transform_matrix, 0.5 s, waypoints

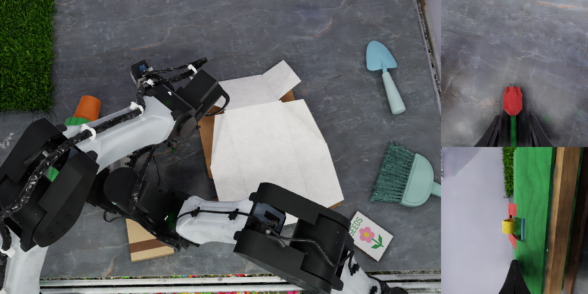R 240 229 81, 42 86 -29, -6 -29 -95, 0. L 397 90 21, 50 35 -79, 51 -86 -5, 33. Camera 0 -2 850, 36 -6 -93, -2 -100 5
right matrix: 0.907 -0.056 0.418 0.240 -0.415 -0.294 0.861 0.229 0.075 -0.954 -0.289 0.081; gripper: 0.000
left matrix: 0.696 0.513 0.503 0.397 0.382 -0.857 0.346 0.090 0.608 -0.048 -0.792 0.021; gripper: 0.033

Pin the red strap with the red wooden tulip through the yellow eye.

left matrix: 0.685 0.520 0.510 0.396 0.379 -0.852 0.360 0.093 0.622 -0.053 -0.781 0.018; gripper: 0.024
